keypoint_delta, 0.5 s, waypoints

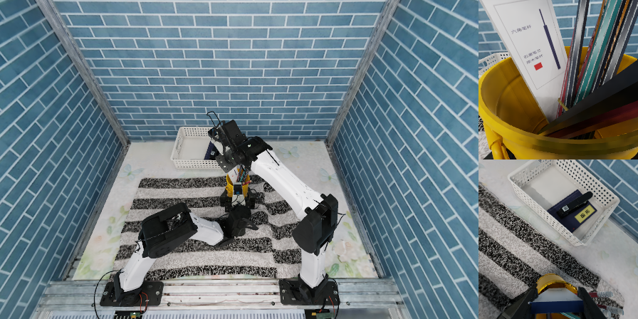R -45 608 521, -29 77 57, 76 -18 63, 41. L -5 772 485, 0 10 100, 100 2 0, 91. Camera 871, 0 76 65, 100 0 0

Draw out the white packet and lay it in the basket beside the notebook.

R531417449467443540451447526 L500500500480499500521500500
